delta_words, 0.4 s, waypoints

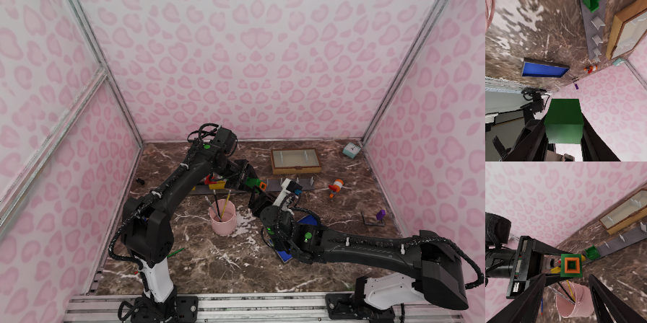R 59 637 394, -23 25 94, 71 70 -2, 65. L 32 662 441, 71 71 -1, 34 -32 88, 40. Camera 883, -1 77 63, 100 1 0

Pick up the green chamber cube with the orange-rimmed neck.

R left 5 down 15 away 37 tipnear 1 ccw 1 close 1 L left 1 down 1 near 1 tipaway 0 close 14
